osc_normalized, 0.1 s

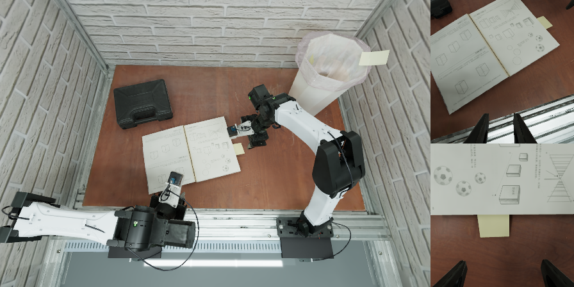R 330 -100 81, -5 30 -95, 97 26 3, 78. L 90 145 172, 61 -20 -77, -32 -95 -1, 29. Camera -12 37 844, 38 -1 -92, 0 -100 2

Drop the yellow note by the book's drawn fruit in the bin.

[0.000, 0.000, 0.000, 0.000, 0.000, 0.000, -0.75, 0.000, 0.000, 0.000, 0.000, 0.000, 0.000, 0.34]
